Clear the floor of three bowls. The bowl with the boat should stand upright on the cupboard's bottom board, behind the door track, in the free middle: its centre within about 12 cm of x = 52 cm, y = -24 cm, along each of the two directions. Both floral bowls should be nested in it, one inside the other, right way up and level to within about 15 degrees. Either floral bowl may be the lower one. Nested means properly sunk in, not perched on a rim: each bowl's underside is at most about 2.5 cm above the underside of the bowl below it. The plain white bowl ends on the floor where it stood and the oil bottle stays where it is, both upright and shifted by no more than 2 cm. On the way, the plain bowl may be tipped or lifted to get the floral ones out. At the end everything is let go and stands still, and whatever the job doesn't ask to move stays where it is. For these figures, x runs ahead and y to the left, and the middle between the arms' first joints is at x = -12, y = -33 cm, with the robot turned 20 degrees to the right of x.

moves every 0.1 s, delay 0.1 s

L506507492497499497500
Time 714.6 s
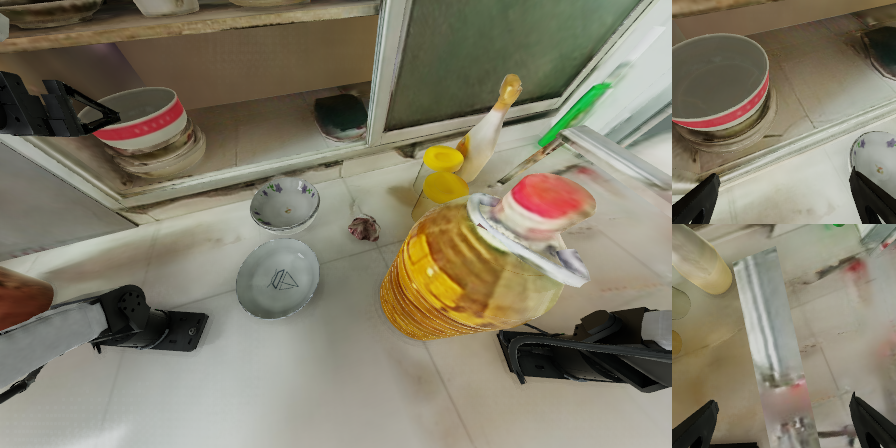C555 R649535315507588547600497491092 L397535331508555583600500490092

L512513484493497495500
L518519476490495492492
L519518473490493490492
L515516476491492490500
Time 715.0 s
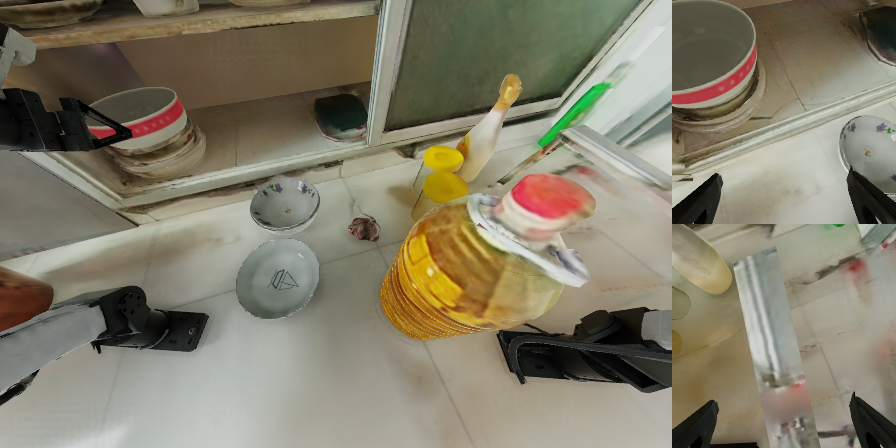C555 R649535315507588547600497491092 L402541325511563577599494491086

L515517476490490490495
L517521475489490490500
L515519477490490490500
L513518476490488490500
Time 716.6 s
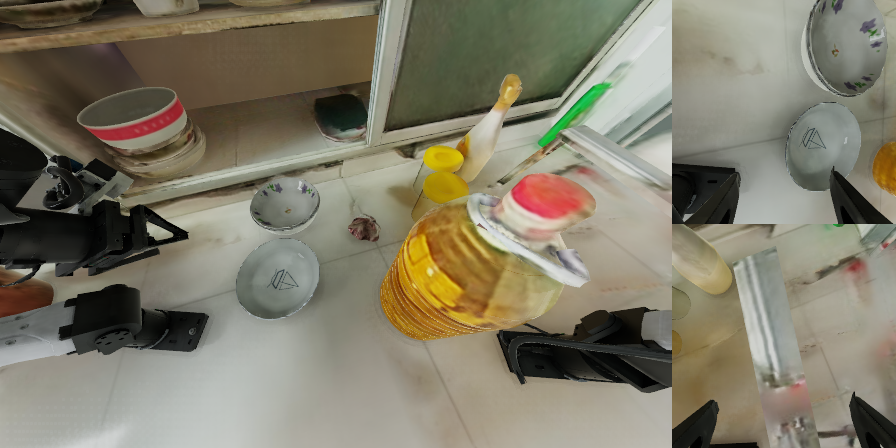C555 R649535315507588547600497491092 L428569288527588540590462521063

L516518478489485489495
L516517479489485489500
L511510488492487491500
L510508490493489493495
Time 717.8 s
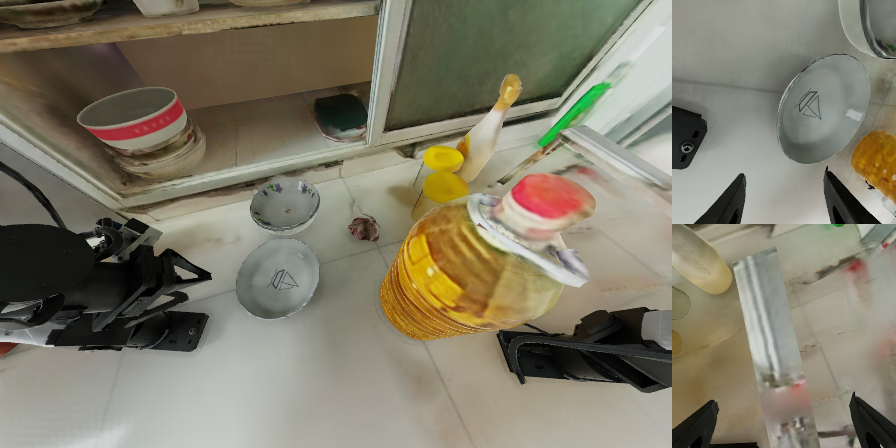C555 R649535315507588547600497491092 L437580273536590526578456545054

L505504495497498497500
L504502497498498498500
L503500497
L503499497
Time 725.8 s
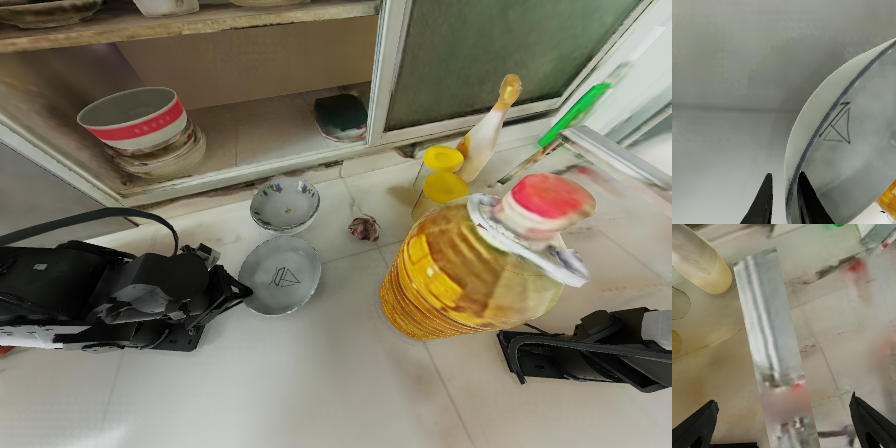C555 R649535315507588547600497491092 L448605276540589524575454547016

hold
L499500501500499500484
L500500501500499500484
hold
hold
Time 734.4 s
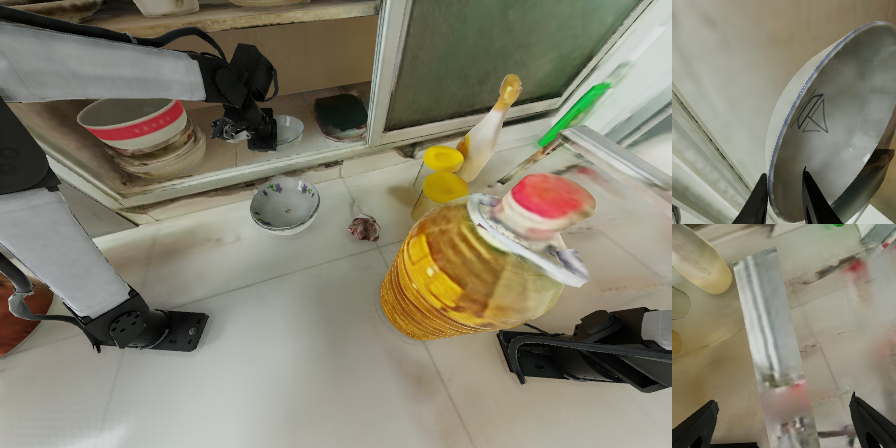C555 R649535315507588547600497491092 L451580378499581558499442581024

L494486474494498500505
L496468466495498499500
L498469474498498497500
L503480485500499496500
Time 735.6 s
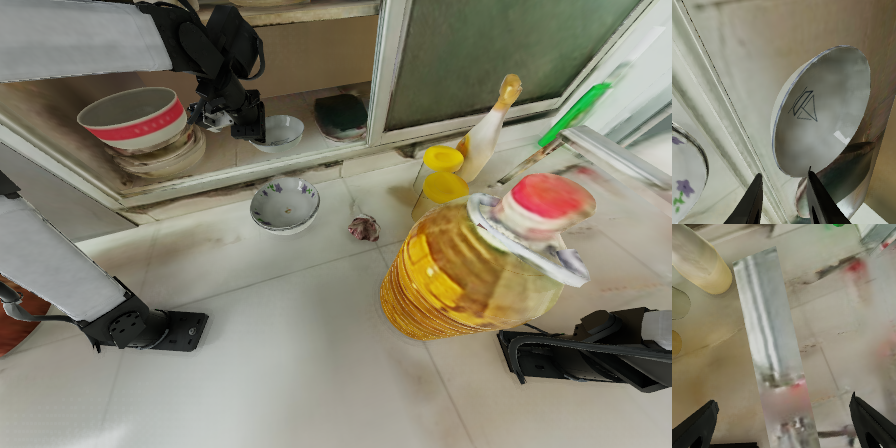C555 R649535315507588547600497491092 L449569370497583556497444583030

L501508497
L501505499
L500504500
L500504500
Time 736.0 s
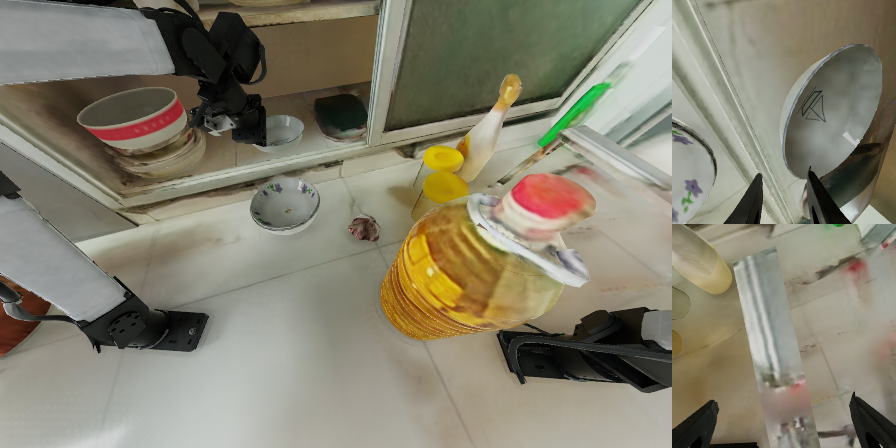C555 R649535315507588547600497491092 L449570369498584554497446584030

L500504500
L499502500
hold
hold
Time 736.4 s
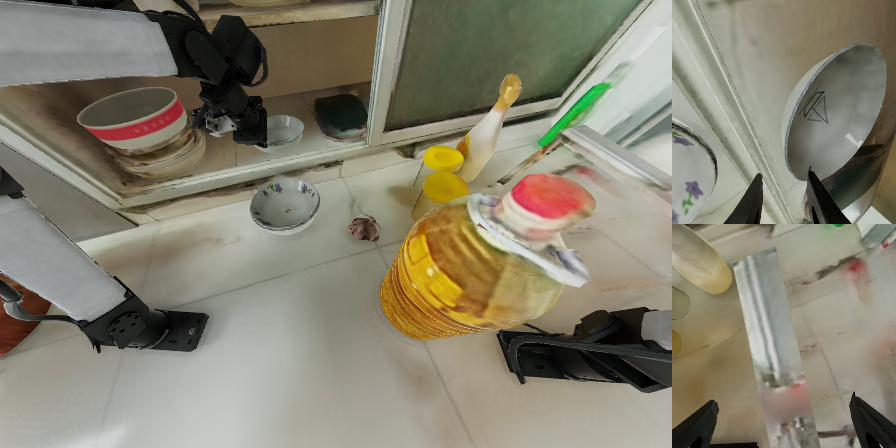C555 R649535315507588547600497491092 L449571369498584554497446584030

hold
L500498487502503500500
L501495475504507500500
L501489463505512500500
L500475460507516498500
L500473465507516498500
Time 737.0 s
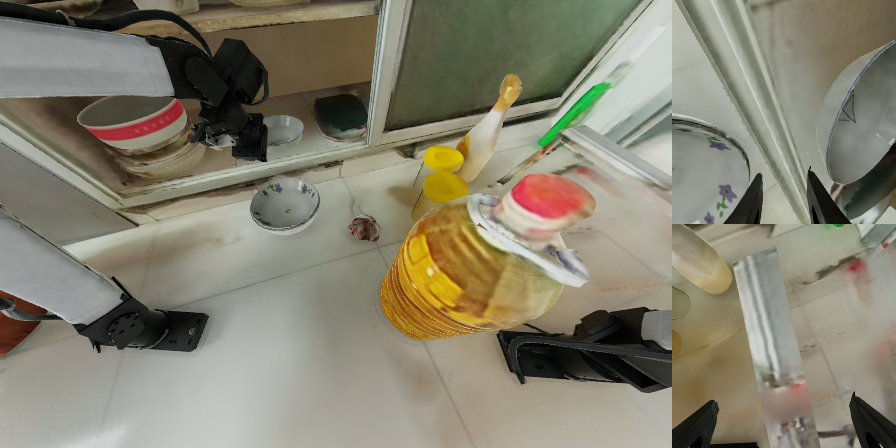C555 R649535315507588547600497491092 L448575358500585552506448585030

L499483465504519499500
L499493463500521501500
L500495473500517500500
L501495472499519500500
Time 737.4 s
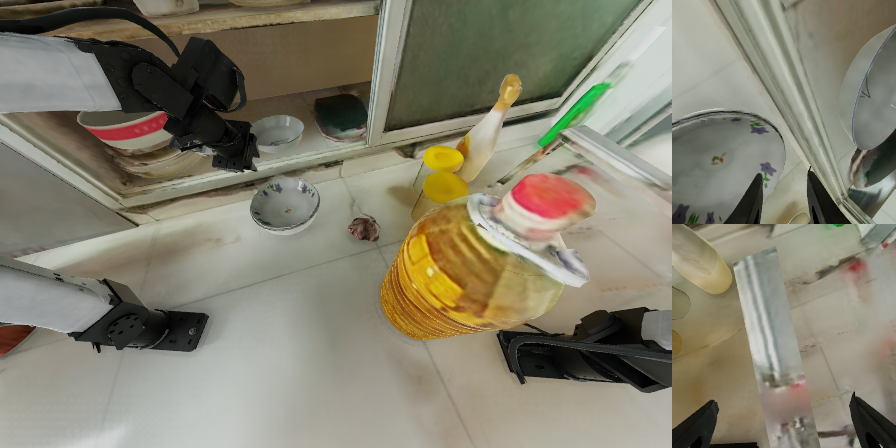C555 R649535315507588547600497491092 L447574346509586551520449583030

L499498467497521501500
L498500460495524501500
L498500459496525501500
L501496473498519499500
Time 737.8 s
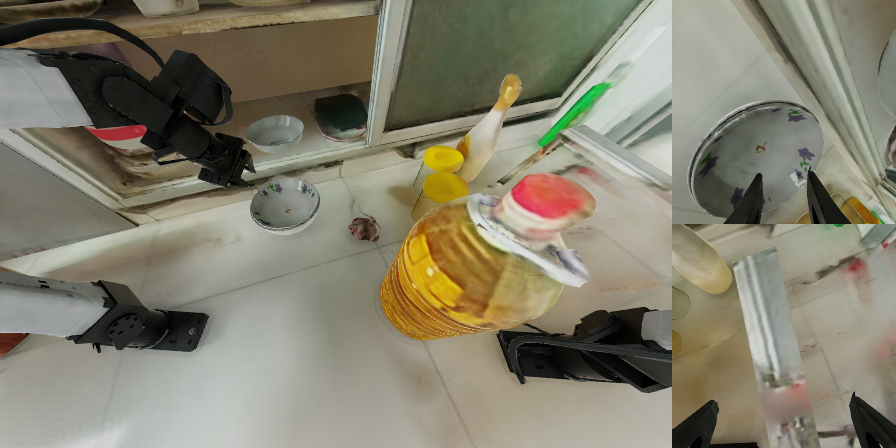C555 R649535315507588547600497491092 L445577336514589542535456582030

L501496475499518499505
L501498476498517499505
L499499474498517500500
L502495483500513499500
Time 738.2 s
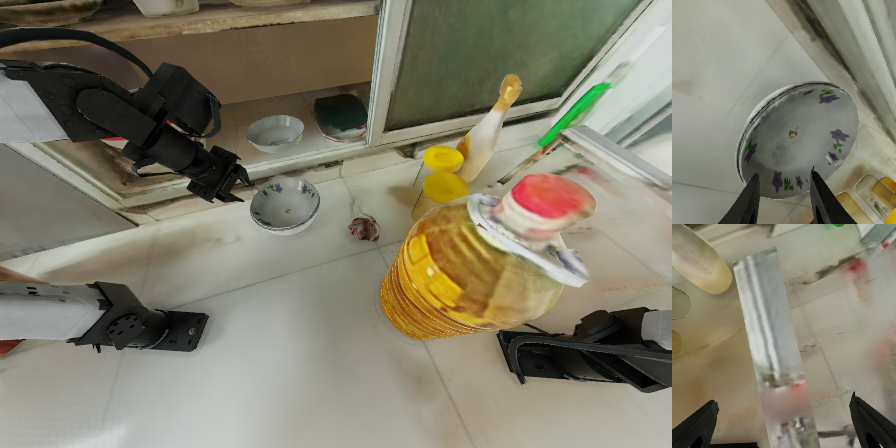C555 R649535315507588547600497491092 L444580326519592533551462577034

L502494486501511498500
L501495487501510498500
L500495486500509499500
L501495488501509499500
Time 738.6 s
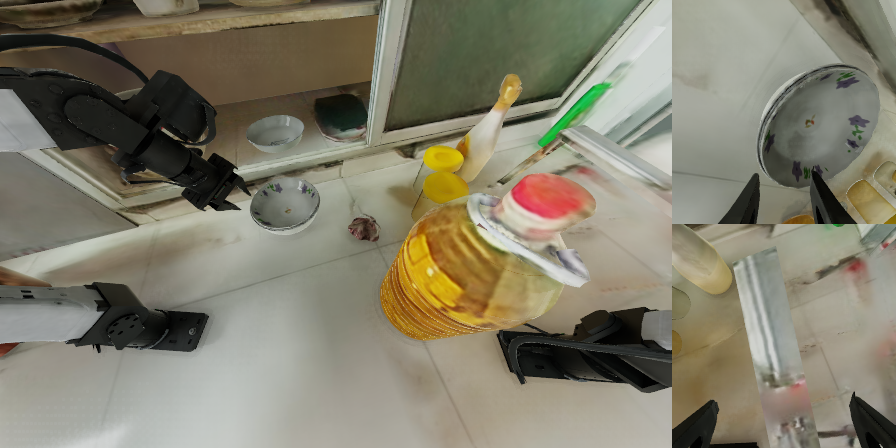C555 R649535315507588547600497491092 L443581322521594528557465574034

L501494490501508498500
L501495490501507498500
L501494491501507498500
L500495491501507499500
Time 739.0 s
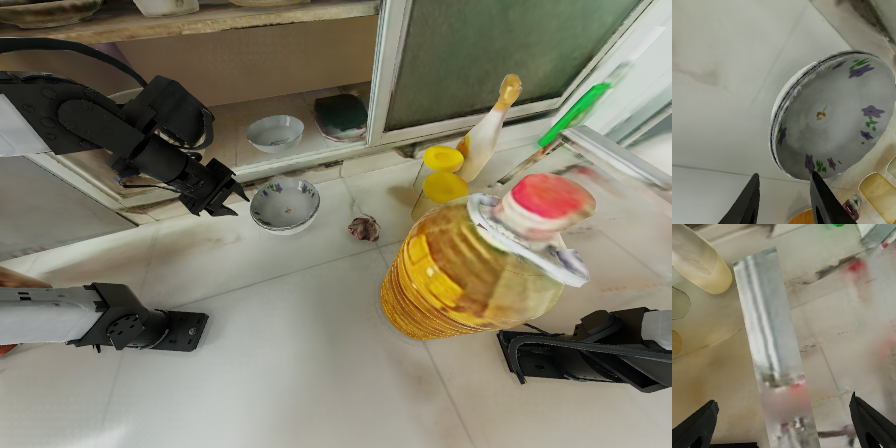C555 R649535315507588547600497491092 L443581319522594526561466571034

L501494494502506498500
L502493496503504498500
L502492498503503498500
L502492499503502498500
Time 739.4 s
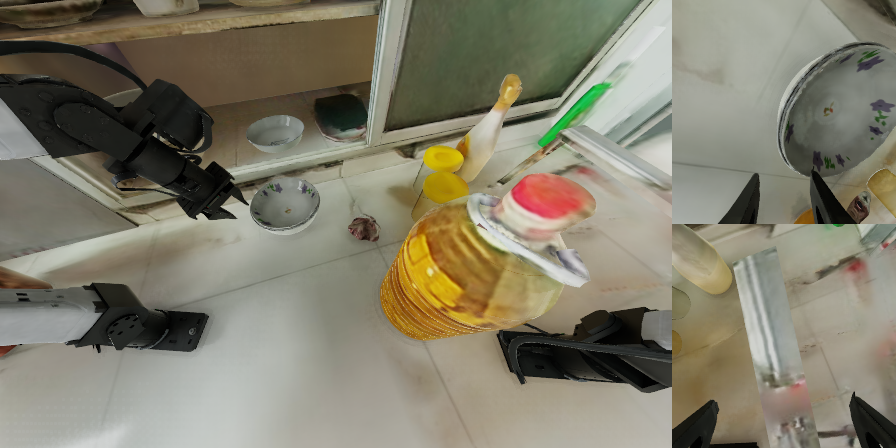C555 R649535315507588547600497491092 L443582317522595524564467569034

L501492500503502498500
L501492500503502498500
L501493500502502498500
L501496500
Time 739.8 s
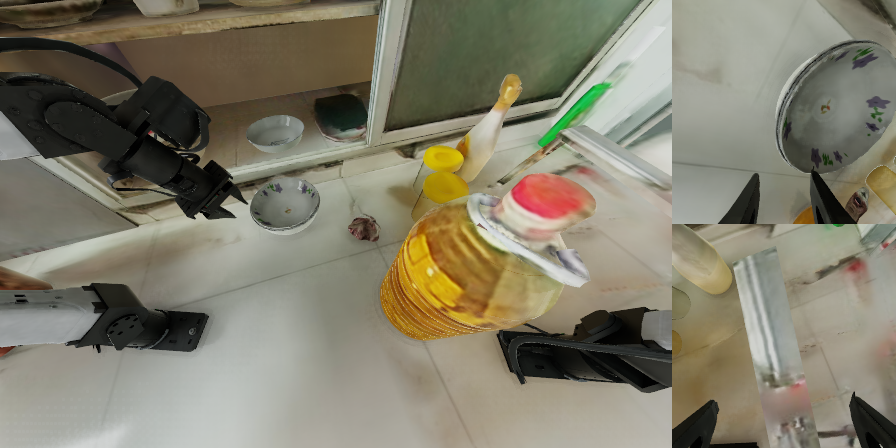C555 R649535315507588547600497491092 L443581317524594525565466568034

hold
hold
hold
hold
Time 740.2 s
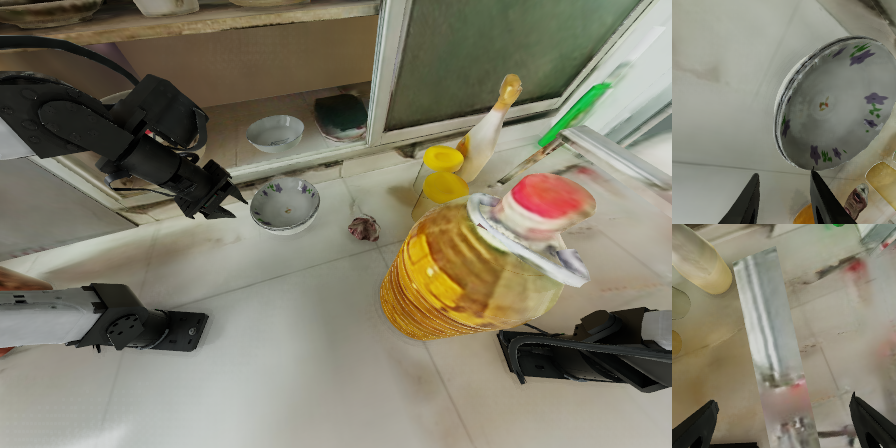C555 R649535315507588547600497491092 L443580317525594525565465567034

L501513504498499502500
L503528507495498505500
L503529507495498505500
L501537503495498505500
L502538503498499502500
L498538498498499502500
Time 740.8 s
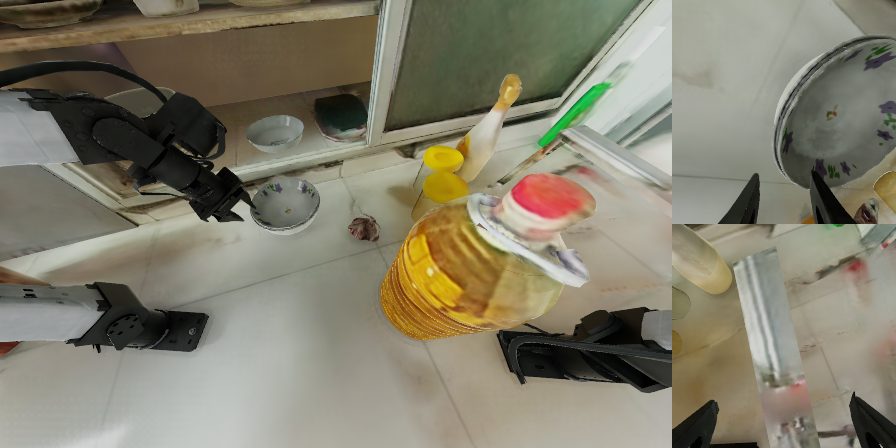C555 R649535315507588547600497491092 L445588319523595523566468568034

L493536493497498503500
L491530490497498503500
L490529490498498502500
L489530489498499502500
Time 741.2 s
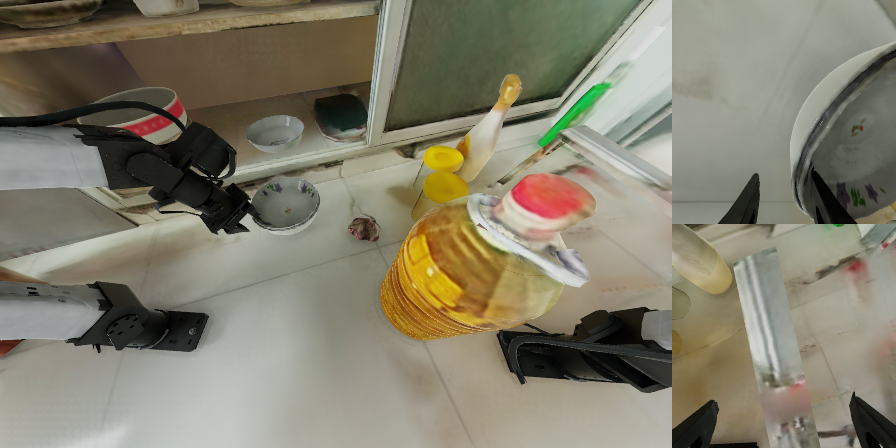C555 R649535315507588547600497491092 L444597318523595522566468568034

L485534485497498503500
L483536483495498504500
L481538480493499506500
L480539478492499507500
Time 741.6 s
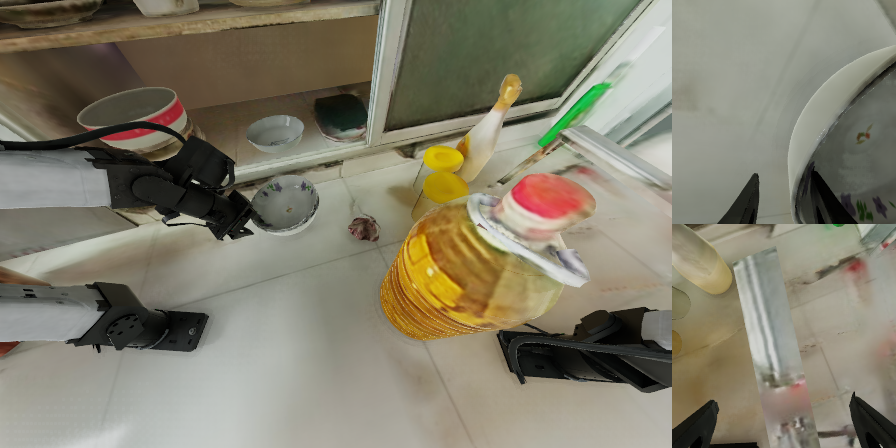C555 R649535315507588547600497491092 L444602318527592528564461566035

L480539479492499507500
L481538481492499507500
L482535483493498506500
L486526488495498504500
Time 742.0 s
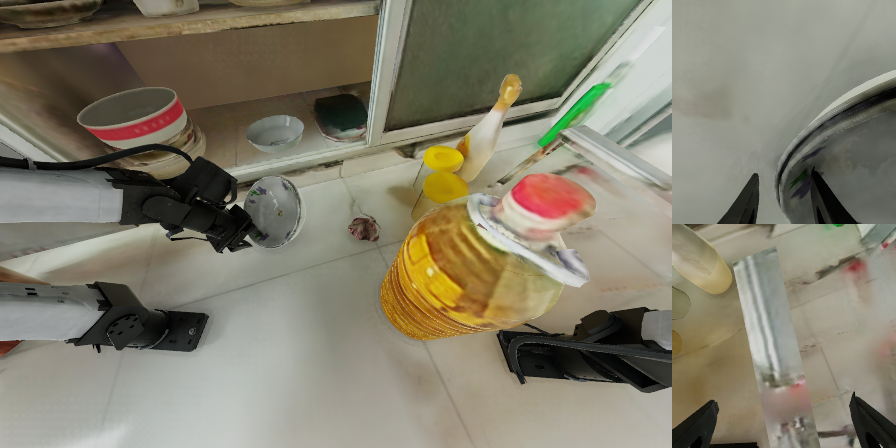C555 R649535315507588547600497491092 L442609314525594524566465567035

L483527486495498505500
L480524483494498506500
L478521480493498507500
L476518478492498508495
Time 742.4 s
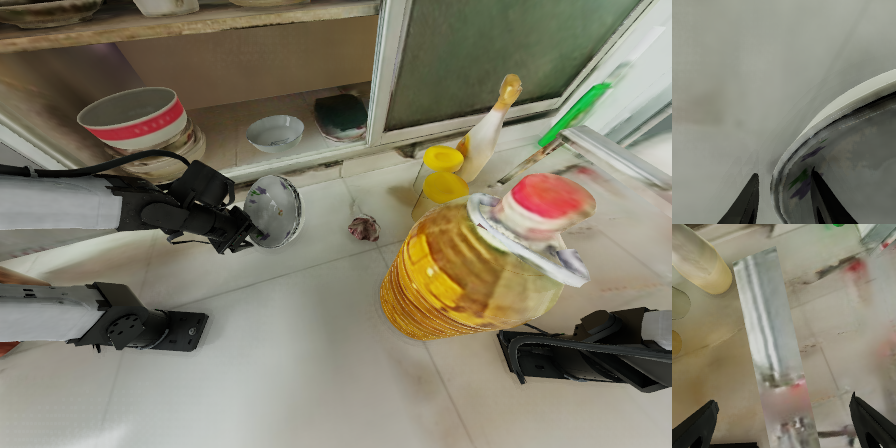C555 R649535315507588547600497491092 L442610314528592527564460565035

L474515476492498508495
L473513475492498508494
L473510475493498508494
L475507478493498507494
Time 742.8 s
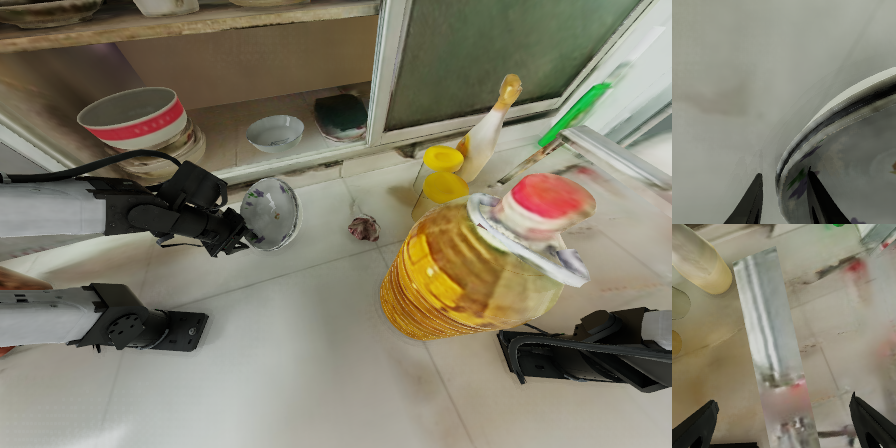C555 R649535315507588547600497491092 L439608311527593526565462566028

L477504480494498507494
L480501484496499506494
L483498486497499505494
L486501492498498504494
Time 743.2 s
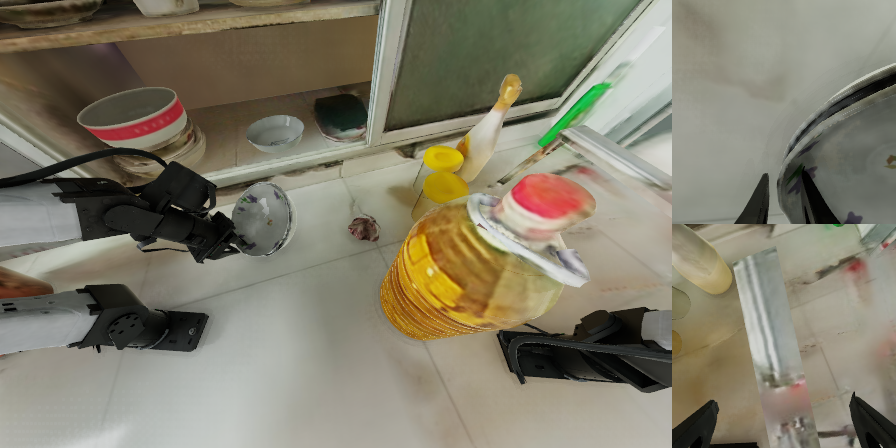C555 R649535315507588547600497491092 L435606306525594523566466567020

L489504495498498504494
L491506497498498504494
L491507497498498504494
L491507497497498504495
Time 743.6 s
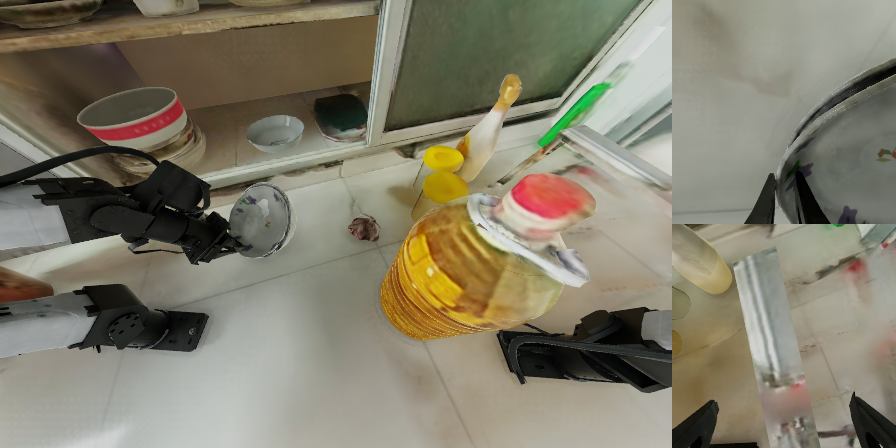C555 R649535315507588547600497491092 L434605305525594523566466567013

L491507497497498504495
L491507497498499504495
L492507497498499504507
L493507496498499504500
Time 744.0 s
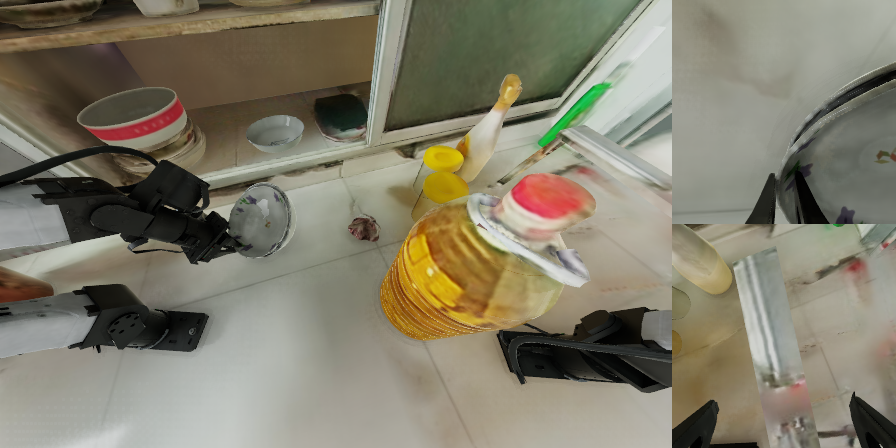C555 R649535315507588547600497491092 L434605306525594523565466568012

L493498497497499505500
L494488498497499505500
L499477504499500503490
L507470512
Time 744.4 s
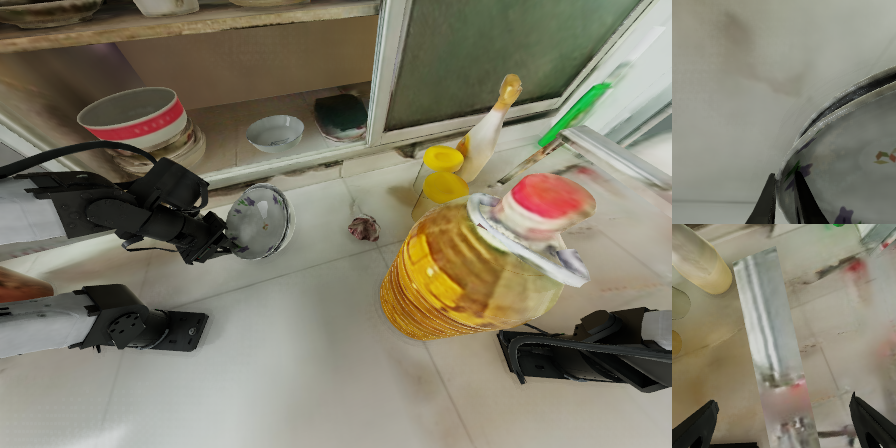C555 R649535315507588547600497491092 L432603304521596519566472570011

L520467523504500498490
L530465531505500496490
L534474533505500496491
L535482530505500495492
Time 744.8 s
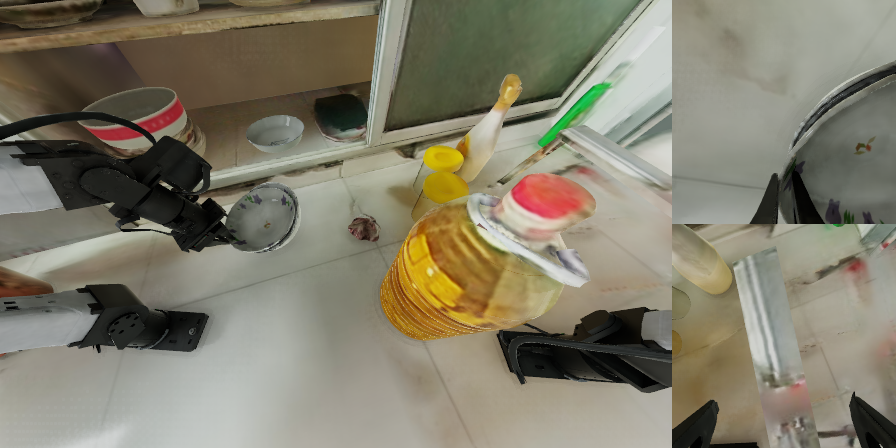C555 R649535315507588547600497491092 L435595310518597518566475570006

L529491522503500496494
L524494515501500497495
L521495512
L521495512
